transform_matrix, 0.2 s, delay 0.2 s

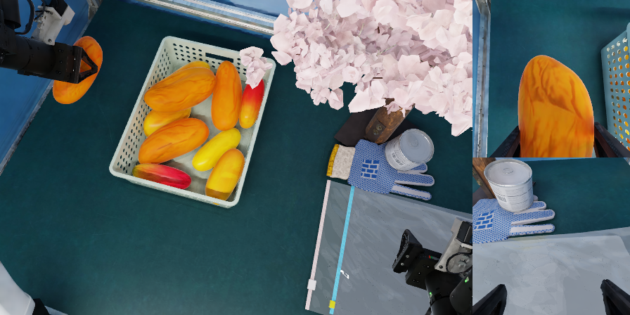R 371 -309 59, 81 1 -59, 1 -100 -1, 92. L 487 455 120, 49 -14 -86, 1 -99 17, 67. Camera 161 6 762, 35 11 -93, 31 -95 0
right matrix: 0.586 0.005 0.810 0.371 -0.004 -1.000 0.009 -0.309 0.810 -0.009 -0.586 0.059; gripper: 0.092
left matrix: 0.874 0.013 0.486 0.487 0.094 -0.985 -0.143 0.455 0.477 0.171 -0.862 0.120; gripper: 0.067

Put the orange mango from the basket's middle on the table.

left matrix: 0.856 0.014 0.518 0.504 0.091 -0.988 -0.125 0.482 0.510 0.154 -0.846 0.070; gripper: 0.027
